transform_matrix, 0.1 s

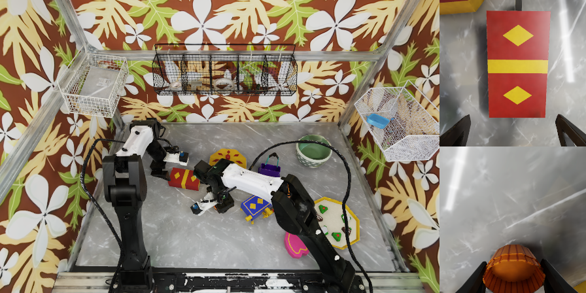R 280 58 22, 1 -2 -100, 87 49 0, 55. L 416 262 70, -6 -33 -94, -98 18 0, 92. Camera -117 59 888, 63 0 -78, 0 -100 0
right matrix: -0.488 0.873 0.007 0.280 0.873 0.488 -0.019 0.058 -0.020 -0.003 -1.000 0.022; gripper: 0.055
left matrix: -0.169 -0.984 -0.061 0.416 -0.927 0.180 -0.328 0.262 0.334 0.001 -0.943 0.070; gripper: 0.092

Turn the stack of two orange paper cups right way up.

right matrix: -0.488 0.873 0.007 0.280 0.873 0.488 -0.020 0.058 -0.020 -0.004 -1.000 0.022; gripper: 0.050
left matrix: -0.159 -0.985 -0.071 0.413 -0.929 0.173 -0.328 0.262 0.336 0.014 -0.942 0.069
